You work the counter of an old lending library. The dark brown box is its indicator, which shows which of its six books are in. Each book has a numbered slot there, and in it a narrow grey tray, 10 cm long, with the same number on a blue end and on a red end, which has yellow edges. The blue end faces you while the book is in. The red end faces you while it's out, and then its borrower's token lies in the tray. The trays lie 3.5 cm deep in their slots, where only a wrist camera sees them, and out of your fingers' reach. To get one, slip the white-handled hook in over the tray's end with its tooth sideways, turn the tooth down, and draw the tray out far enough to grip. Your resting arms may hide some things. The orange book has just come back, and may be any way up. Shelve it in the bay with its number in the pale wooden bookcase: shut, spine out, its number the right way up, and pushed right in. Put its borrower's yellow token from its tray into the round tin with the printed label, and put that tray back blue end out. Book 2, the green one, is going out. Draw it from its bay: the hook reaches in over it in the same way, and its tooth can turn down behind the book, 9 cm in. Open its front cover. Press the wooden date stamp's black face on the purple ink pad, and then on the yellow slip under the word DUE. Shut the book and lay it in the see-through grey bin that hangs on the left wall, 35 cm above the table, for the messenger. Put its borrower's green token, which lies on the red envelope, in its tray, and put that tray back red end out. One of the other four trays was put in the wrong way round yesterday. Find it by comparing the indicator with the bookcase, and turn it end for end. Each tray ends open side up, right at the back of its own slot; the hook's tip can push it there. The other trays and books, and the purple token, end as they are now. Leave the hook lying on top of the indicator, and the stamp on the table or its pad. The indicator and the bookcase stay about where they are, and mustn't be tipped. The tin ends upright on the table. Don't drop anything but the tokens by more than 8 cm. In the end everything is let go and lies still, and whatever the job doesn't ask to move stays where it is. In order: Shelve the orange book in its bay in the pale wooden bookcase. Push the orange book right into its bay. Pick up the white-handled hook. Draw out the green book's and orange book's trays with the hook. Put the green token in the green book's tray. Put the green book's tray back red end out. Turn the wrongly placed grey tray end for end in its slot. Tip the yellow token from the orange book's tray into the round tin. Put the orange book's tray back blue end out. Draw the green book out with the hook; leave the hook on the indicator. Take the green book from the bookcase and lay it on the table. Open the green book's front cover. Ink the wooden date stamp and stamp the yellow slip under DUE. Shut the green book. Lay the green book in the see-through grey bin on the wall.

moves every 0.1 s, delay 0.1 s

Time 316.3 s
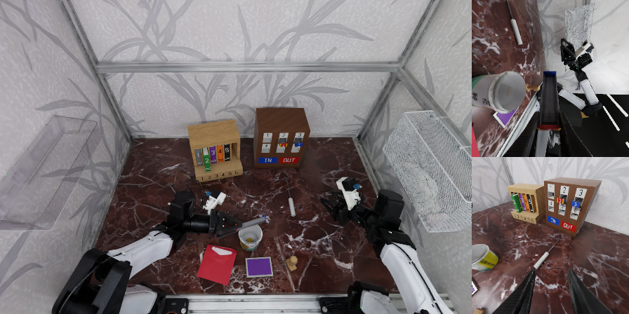C549 R574674361446538575581501558049 L502678335598519501518403486028

L500496506523504502490
L500497508527505502490
L500500509529505503490
L499503509529506504490
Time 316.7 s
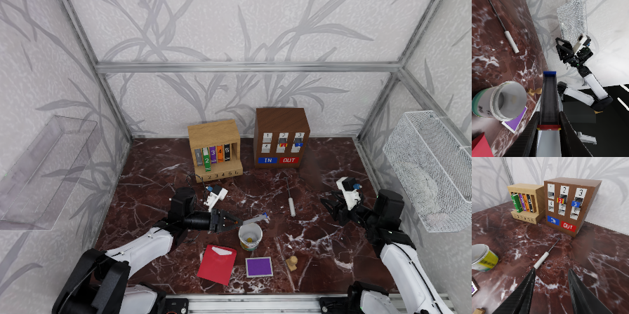C549 R574674361446538575581501558049 L503676337598520501519409464028

L498505510529506505490
R496499499500497500500 L498504511530506505490
R491498498500494500500 L497505510530506505490
R481496495502487500500 L497506510529506505490
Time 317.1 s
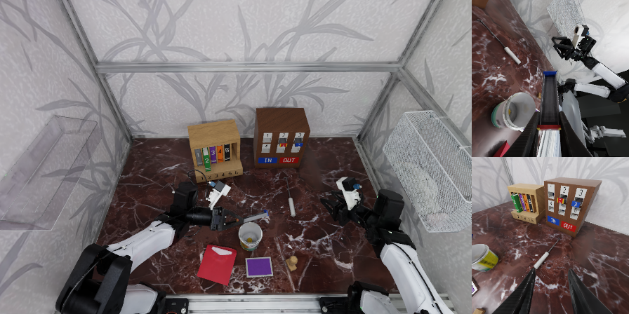C549 R574674360446538575581500559049 L503676340597524500520420443028

R472494493502482500500 L496505510529507504490
R464493491503476501500 L496505510529507504490
R460492489503474501500 L496504509529508504490
R460492488504473501500 L496504508529508505490
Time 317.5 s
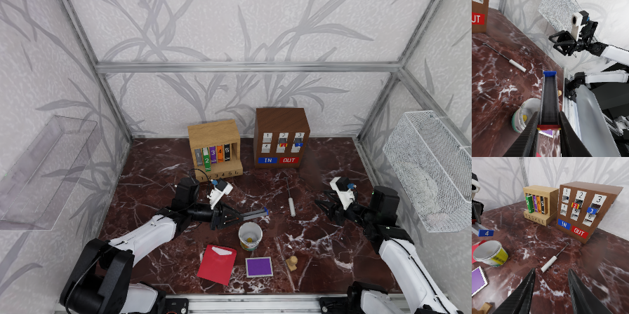C549 R565672359432536564568499573049 L503677343596528501517442421028

R459491487504472501500 L496504508529509505490
R460491487504472501500 L496505508528509505490
R460491486504472501500 L495506508528509505490
R461492485503472501500 L495506507527510504490
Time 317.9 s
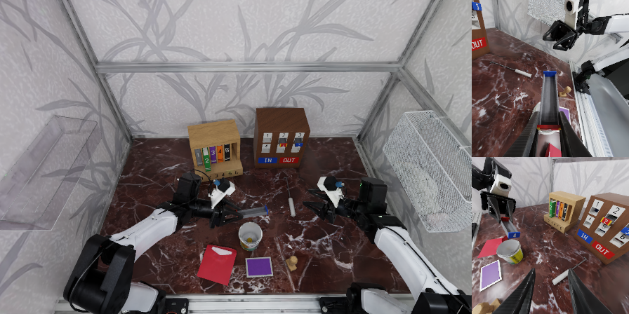C549 R554669357418533547548496587049 L503677346595531500513463408028

R461493484503471502500 L495505506527510504490
R462494484502472502500 L495504505525509504490
R462495483502472502500 L495504504522509503490
R465501482499476501500 L496504503515506503490
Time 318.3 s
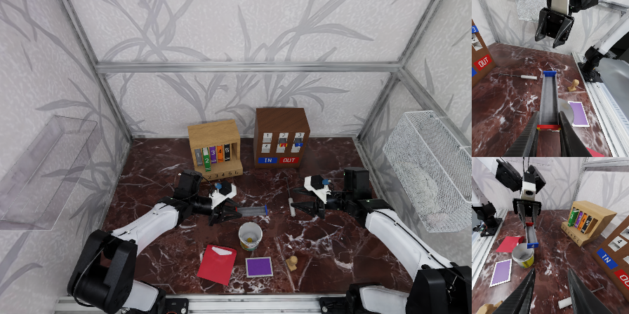C549 R540666354407531521519491598049 L502677348594535500504490401028

R470506483497481500500 L496504502510504502490
R480509486496487500500 L497504500505503501490
R487512489494492500500 L497503500503502500490
R490512492494495499500 L497502500
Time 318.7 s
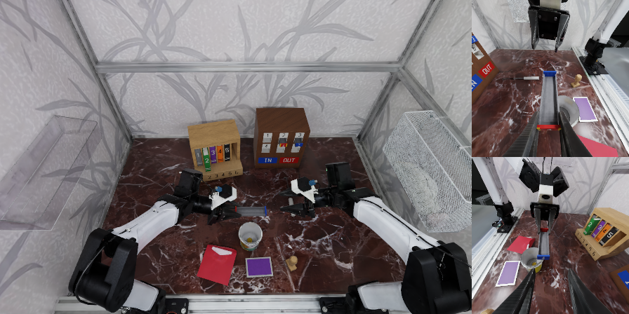C549 R533668351405532506504491600049 L502678348593537500500498400028

R490512492493496499500 L497501500
R491512493493497499500 L497501500
R493513495494498499500 L498501500
R495512497494499499500 L498501500
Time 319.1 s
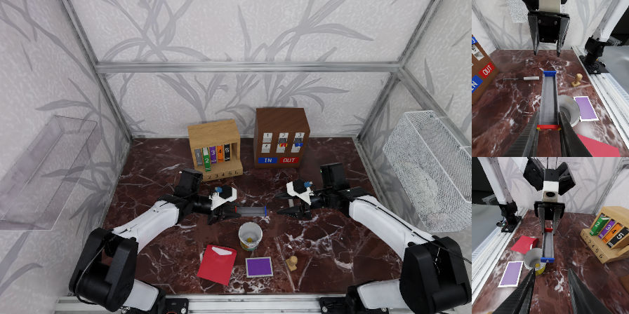C549 R530669349405533502500494600049 L502678348593537500500499400028

R495513497494500499500 L497501500
R495515496493500498500 L497501500
R495517495492500498500 L498501500
R497517496493500497500 L498501500
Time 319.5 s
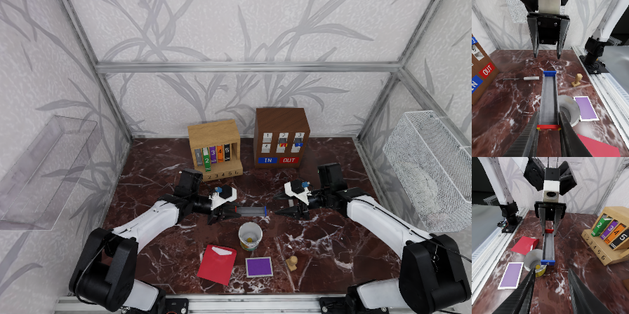C549 R528670349405532501499494600049 L502678348593537500500500400028

R499515497493500498500 L498501500
R499513497494501498500 L498501500
R500512496494500498500 L498501500
R500512496495500498500 L498501500
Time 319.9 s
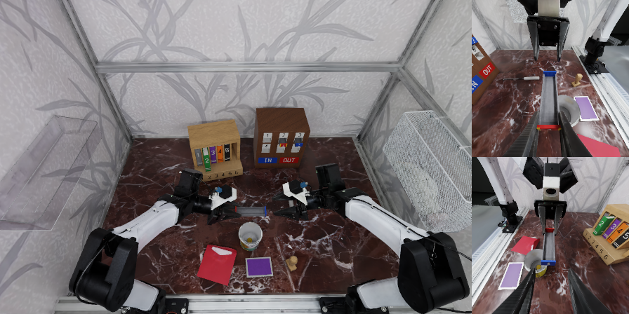C549 R528671349406533501499496600049 L502678348593537500500500400028

R500512496495500498500
R500511496495500498500
R500511496495500498500
R500512496495500498500 L500499498
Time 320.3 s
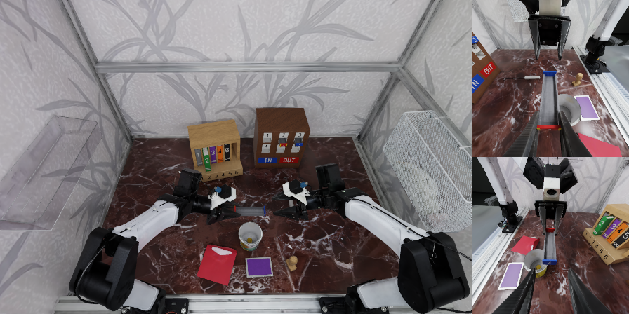C549 R528671349406533501499496600049 L501678349593537500500500400028

R500511496495500498500
R500511496495500498500
R500512496495500498500
R500511496495500498500
R500511496495500498500
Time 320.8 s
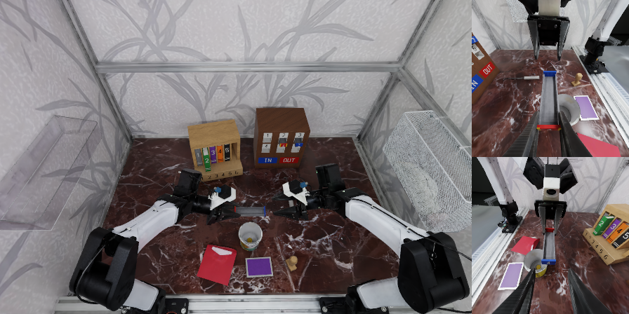C549 R528671349406533501499496600049 L501678348593537500500499400028

R500512496495500498500
R500512496495500498500
R500511496495500498500
R500511496495500498500
R500511496495500498500
R500512496495500498500
R500512496495500498500
R500511496495500498500
R500510496495500498500
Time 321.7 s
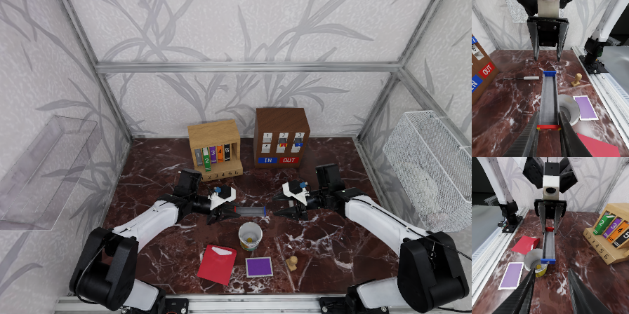C549 R528672349406533501499496600049 L501678348593537499500499400028

R500509496495500498500
R500509496495500498500
R500509496495500499500
R500509496496500499500
R500509496496500499500
R500508496496500499500
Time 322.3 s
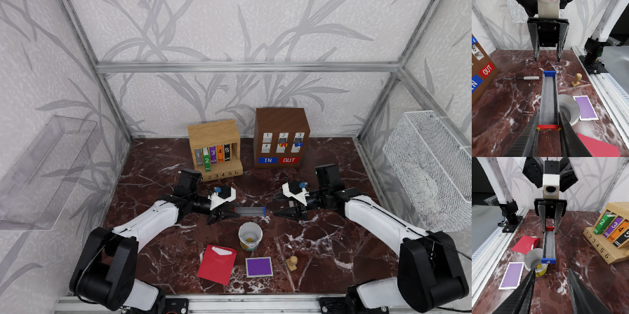C549 R528672349406533500499497600049 L501678348593537499500499400028

R500507497496500499500
R500507497496500499500
R500507497496500499500
R500507497496500499500
R500507497496500499500
R500507497496500499500
R500505497497500499500
